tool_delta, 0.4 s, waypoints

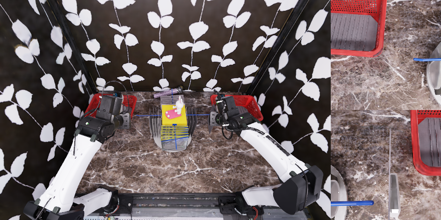R 261 654 486, 0 74 67, 100 1 -1, 2. L -188 581 425, 1 72 69, 100 0 -2, 60. Camera 874, 1 78 63, 100 -1 0

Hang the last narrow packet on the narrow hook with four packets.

R493496501500500500498 L501500500500500500501
